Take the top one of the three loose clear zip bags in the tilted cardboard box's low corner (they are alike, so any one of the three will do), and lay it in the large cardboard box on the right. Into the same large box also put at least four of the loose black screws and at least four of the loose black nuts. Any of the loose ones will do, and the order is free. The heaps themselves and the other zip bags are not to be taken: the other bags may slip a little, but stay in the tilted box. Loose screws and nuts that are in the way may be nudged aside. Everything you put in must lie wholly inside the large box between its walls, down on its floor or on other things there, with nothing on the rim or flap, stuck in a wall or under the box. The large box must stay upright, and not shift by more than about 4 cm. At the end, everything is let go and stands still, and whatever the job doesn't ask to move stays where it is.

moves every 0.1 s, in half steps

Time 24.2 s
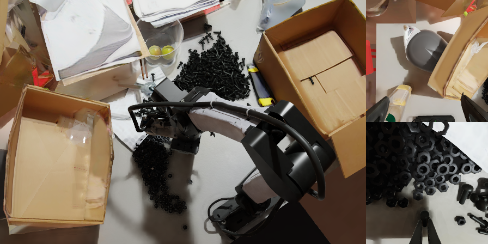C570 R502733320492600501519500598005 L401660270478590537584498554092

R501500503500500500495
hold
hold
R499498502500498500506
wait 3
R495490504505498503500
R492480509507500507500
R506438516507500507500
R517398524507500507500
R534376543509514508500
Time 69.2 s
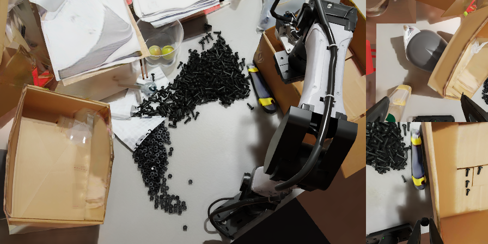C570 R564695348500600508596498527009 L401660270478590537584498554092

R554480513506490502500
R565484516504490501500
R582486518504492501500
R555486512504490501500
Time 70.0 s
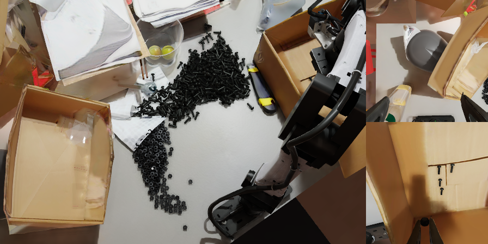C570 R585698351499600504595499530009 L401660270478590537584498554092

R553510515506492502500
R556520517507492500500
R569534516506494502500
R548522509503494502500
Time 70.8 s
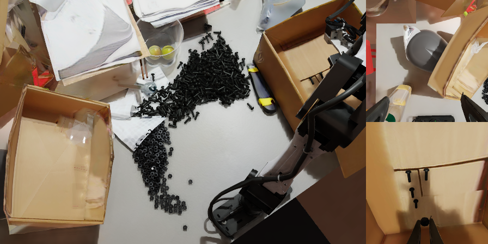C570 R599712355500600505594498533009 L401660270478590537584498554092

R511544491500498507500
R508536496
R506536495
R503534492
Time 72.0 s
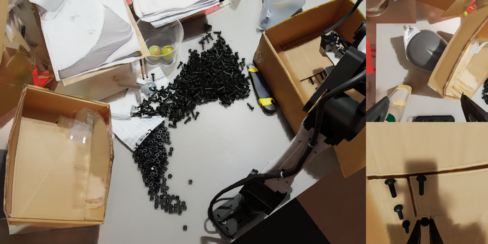C570 R601726355499600505594499533009 L401660270478590537584498554092

R502500494
R502498497
R502498497
R502498497
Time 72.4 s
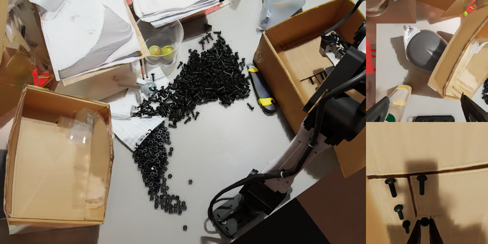C570 R601726355499600505594500533009 L401660270478590537584498554092

R502498497
hold
hold
hold
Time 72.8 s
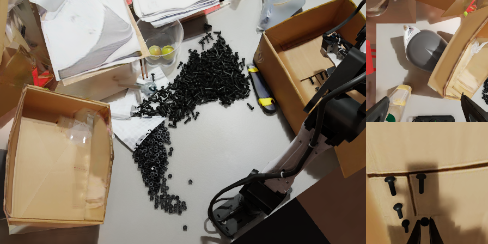C570 R601726355497600506594500534009 L401660270478590537584498554092

hold
hold
hold
R501500498498500499514
R499500497498500499511
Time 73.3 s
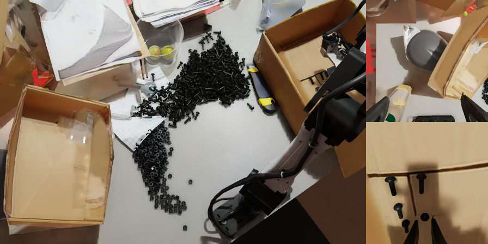C570 R601726355497600506594501534017 L401660270478590537584498554092

R499500497498500499506
hold
hold
hold
R494454498
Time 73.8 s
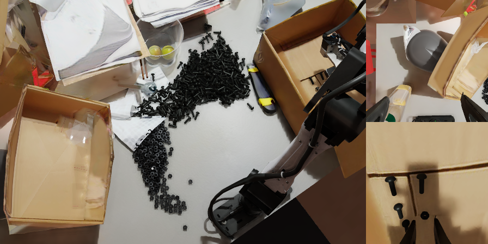C570 R601726354496600505594502534020 L401660270478590537584498554092

R490408498
R480368511506496495500
R476346524516492487500
R445356520519490486500
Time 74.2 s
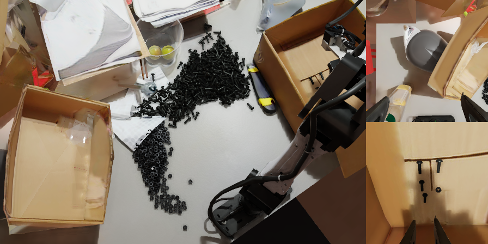C570 R596709351494600502593505536020 L401660270478590537584498554092

R422376514518488488500
R413410506515490493500
R416434498512494494500
R415456489509496497500
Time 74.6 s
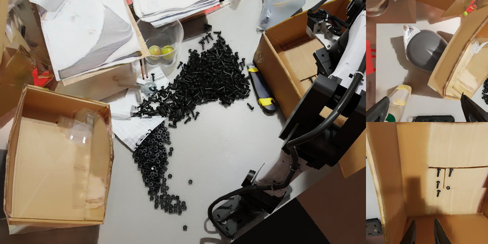C570 R582696351498600508590499543020 L401660270478590537584498554092

R438472491
R439478487504498501500
R430484481504498501500
R413484474504496501500
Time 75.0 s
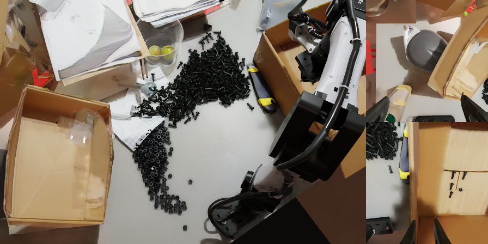C570 R572694348498600508589498546020 L401660270478590537584498554092

R437482483506498502500
R439486479506500502500
R431496474503498502500
R415496468502496504500
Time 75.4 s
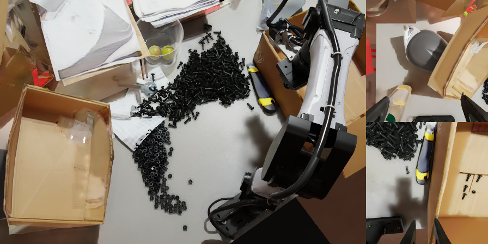C570 R561693343497600509587498550020 L401660270478590537584498554092

R440492478
R442498474503500502500
R434506466502498504500
R421506460502496504500
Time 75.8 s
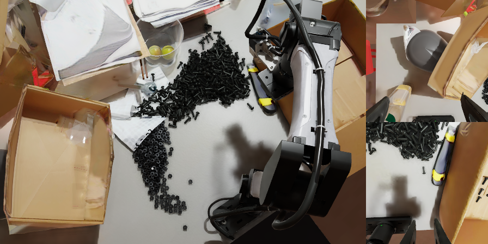C570 R551694338496600508585499553020 L401660270478590537584498554092

R445500474
R447504471502502504500
R439512462501500506500
R427516454501498506500
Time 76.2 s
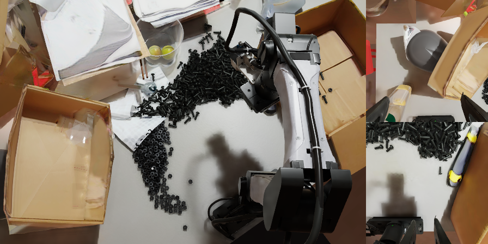C570 R541696331495600507582501557020 L401660270478590537584498554092

R447508471
R450510470502504504500
R445516464502502504500
R434522454502500504500
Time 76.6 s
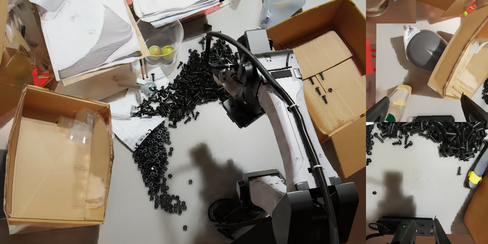C570 R532699324493600505580502560020 L401660270478590537584498554092

R455514471504504505500
R457516470502506504500
R452522464502502504500
R443530453501500503500
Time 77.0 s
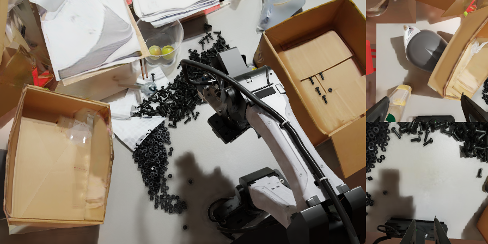C570 R525704317492600504577503563020 L401660270478590537584498554092

R460520467
R462522467502508501500
R459528461503506502500
R451538451503502502500
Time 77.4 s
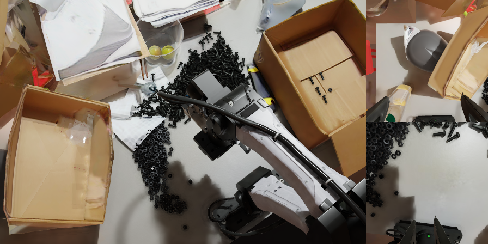C570 R517709309491600503575505566020 L401660270478590537584498554092

R467526467503506502500
R471530468503512499500
R466536464504512501500
R464544458504510501500
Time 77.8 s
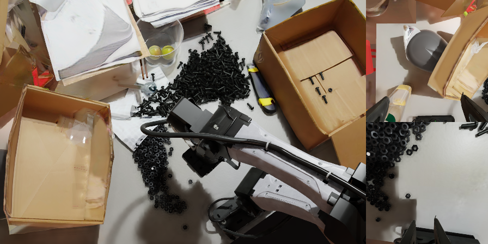C570 R511715302491600503573505568020 L401660270478590537584498554092

R475532470503514499500
R482530480503514499500
R482530487504512501500
R486532488504510501500
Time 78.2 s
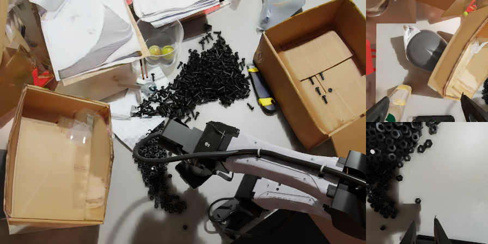C570 R508721297490599503575505566020 L401660270478590537584498554092

R490528490503508499500
R491522492504506501500
R490518493504504501500
R491514496
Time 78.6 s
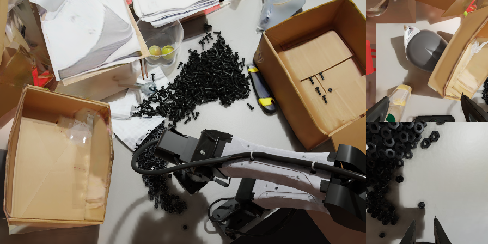C570 R507725295491600503576505565020 L401660270478590537584498554092

R490512498504504501500
R491514496
R491514496
R493508500
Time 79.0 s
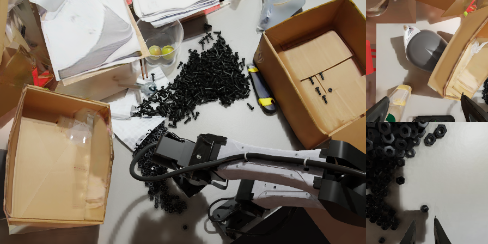C570 R507728294492600503576504565020 L401660270478590537584498554092

R493504503
R492500504
R493500503
R495500504
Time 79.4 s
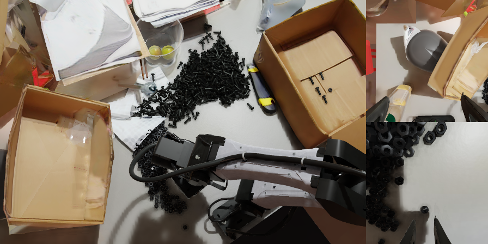C570 R506728294492600503577504564020 L401660270478590537584498554092

R495500504
R496498502
R496498502
hold
